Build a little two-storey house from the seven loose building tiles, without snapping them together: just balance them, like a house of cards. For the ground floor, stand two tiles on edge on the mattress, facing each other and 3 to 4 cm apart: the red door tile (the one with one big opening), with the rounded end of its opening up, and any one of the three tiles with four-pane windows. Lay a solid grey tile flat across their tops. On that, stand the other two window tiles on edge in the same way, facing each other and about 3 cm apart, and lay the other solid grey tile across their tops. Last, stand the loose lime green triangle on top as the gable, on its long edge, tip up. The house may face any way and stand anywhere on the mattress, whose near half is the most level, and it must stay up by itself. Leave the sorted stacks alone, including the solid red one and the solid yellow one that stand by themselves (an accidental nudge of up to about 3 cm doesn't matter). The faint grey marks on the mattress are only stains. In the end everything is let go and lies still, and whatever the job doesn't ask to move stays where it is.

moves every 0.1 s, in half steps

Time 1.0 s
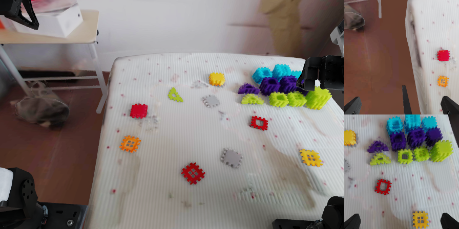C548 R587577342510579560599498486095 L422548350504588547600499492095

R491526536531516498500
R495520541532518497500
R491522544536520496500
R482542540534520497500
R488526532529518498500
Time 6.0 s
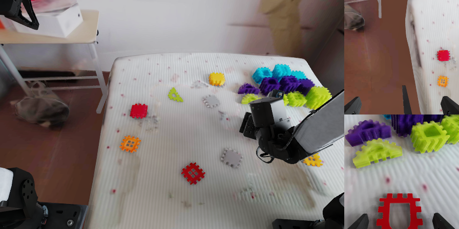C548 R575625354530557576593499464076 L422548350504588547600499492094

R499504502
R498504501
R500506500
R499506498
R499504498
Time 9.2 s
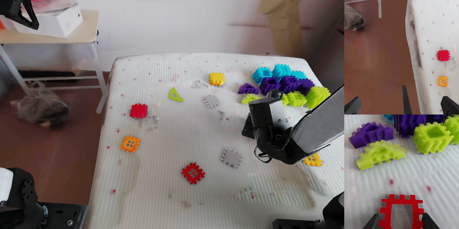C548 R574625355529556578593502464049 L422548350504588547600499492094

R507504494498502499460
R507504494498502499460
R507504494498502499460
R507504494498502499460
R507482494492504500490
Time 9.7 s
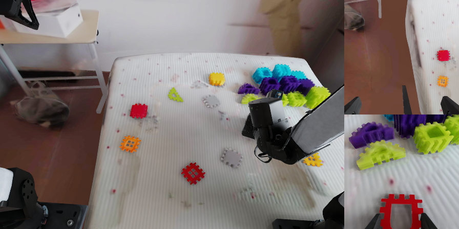C548 R574625355529556577593501464047 L422548350504588547600499492094

R507462494486510502490
R497450490477518508490
R488442493473526516490
R478450489468530519490
R477464475462534521490
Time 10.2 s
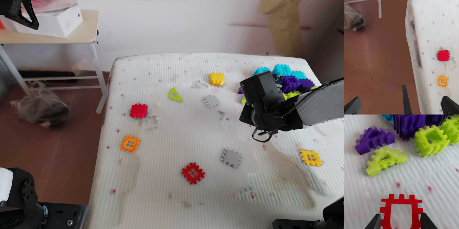C548 R571617356532568566590500456047 L422548350504588547600499492094

R478476465461536523490
R475480461461538523490
R473484462459538526490
R469482463462538527490
R468476465464538529490
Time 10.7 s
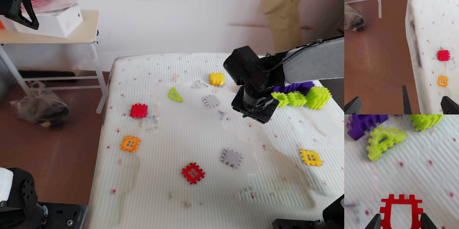C548 R563612352531587538578499438047 L422548350504588547600499492094

R464474466467538530490
R460476469467538532490
R458476470470538533490
R457478472470536535490
R453476474473536537490
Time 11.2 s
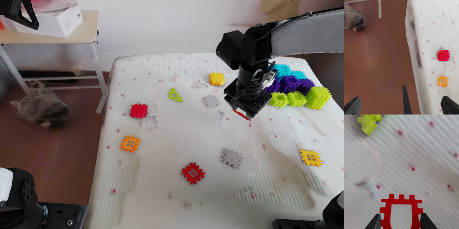C548 R554609349520597516566498425047 L422548350504588547600499492094

R452478476473536539490
R453478480476538540490
R452480482478538539490
R450482485478538541490
R447484488481538543490
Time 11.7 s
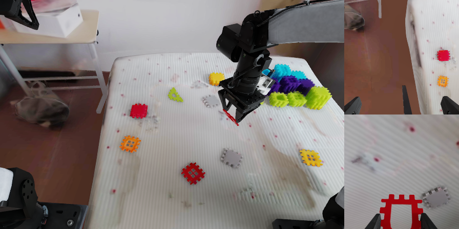C548 R544607344497600495549497413047 L422548350504588547600499492094

R443484491483538544490
R442484493486538545490
R441486496488536547490
R443490497490536546490
R445490497492536546490
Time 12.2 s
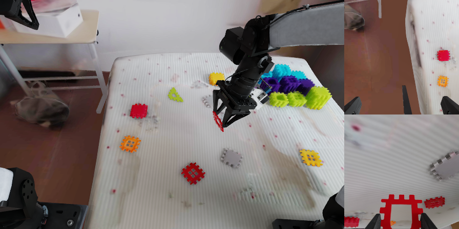C548 R535608341472595485530494405047 L422548350504588547600499492094

R447484502498532544490
R451476509503530541490
R459470516508526537490
R464468520509522533490
R466478520510518528490
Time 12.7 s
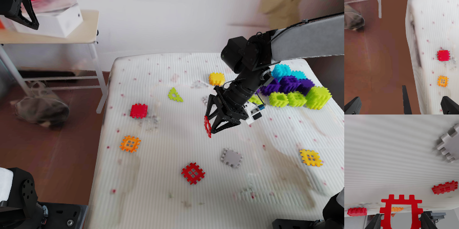C548 R528610338454588486517493402047 L422548350504588547600499492094

R470486519510514522490
R473488516511510518490
R478488517512508513490
R482488517511506511490
R485490514511504509490
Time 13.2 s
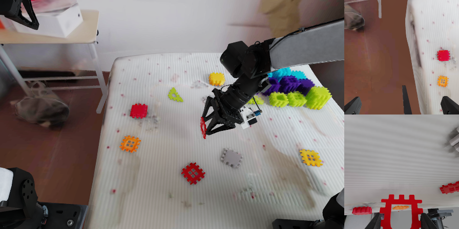C548 R526613339449585489512494401047 L422548350504588547600499492094

R487494512509502510490
R488498510508502508490
R488498510507502509490
R490496509506502507490
R490492509506502507490
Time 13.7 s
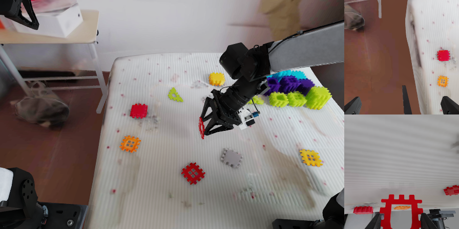C548 R525614340448585491511496401047 L422548350504588547600499492094

R491492507505500505490
R493492506504500505490
R493492506504500505490
R495492505504502505490
R496492507504502505490
R496492507504502505490
R496492507504502505490
R496492507504502505490
R496492507504502505490
R495492505504500505490
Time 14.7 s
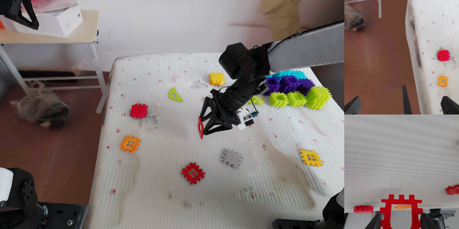C548 R524614340447584491512497401047 L422548350504588547600499492094

R497492503
R499494502
R499494502
R499494502
R498494501
R499494502
R501494502
R501494502
R501494502
R499494502
R501494502
R501494502
R501494502
R498500501504500501490
R498506501506500500490
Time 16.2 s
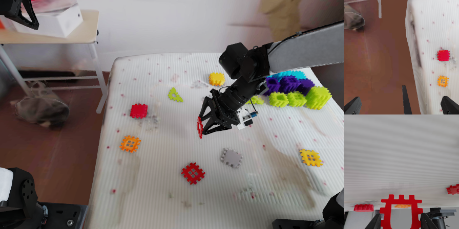C548 R524614340446584491512497401047 L422548350504588547600499492094

R501512502506502500490
R502512506508502500490
R500510508508502500490
R499510511508502500490
R499510511508502498490
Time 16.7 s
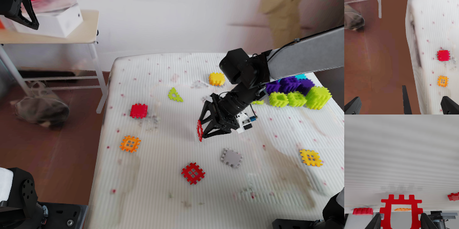C548 R524617340445583493511499401047 L422548350504588547600499492094

R500512508506502498490
R502512506
R502512506
R502510506
R502510506
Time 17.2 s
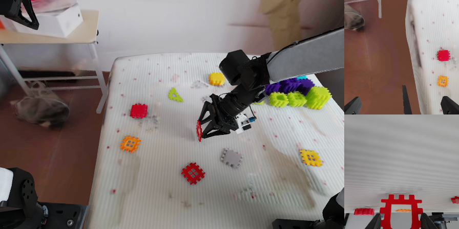C548 R524618340445583494511500401047 L422548350504588547600499492094

R503508503
R503508503
R502508501
R502506501
R502506501
R502506501
R502506501
R502506501
R502506501
R502506501
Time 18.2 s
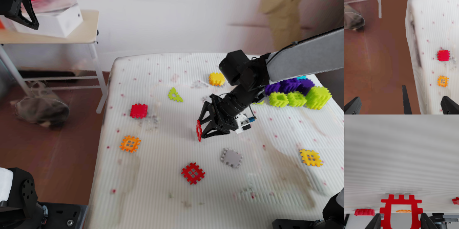C548 R524618340445583495510501401047 L422548350504588547600499492094

R502506501
R502504501
hold
hold
hold
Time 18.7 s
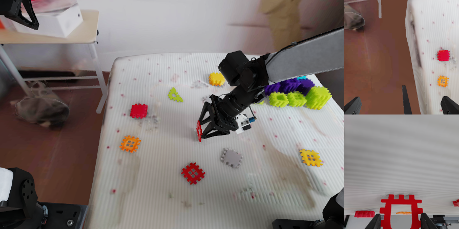C548 R524619340446584495510501401047 L422548350504588547600499492094

R500500500500500500540
R500500500500500500540
R500500500500500500540
R500500500500500500510
hold
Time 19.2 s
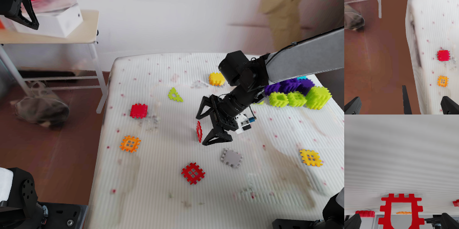C548 R524619341446584495510501401094 L422548350504588547600499492094

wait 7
R508484500
R515468500
R519438501501488498500
R519404503503478497500
R533382505508464498500
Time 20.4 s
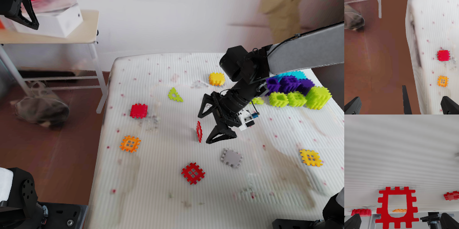C548 R526616340448585490514497401094 L422548350504588547600499492094

R550382494508454498500
R577414472503450495500
R594444455498448492500
R583464454498456492500
R581472457500454494500
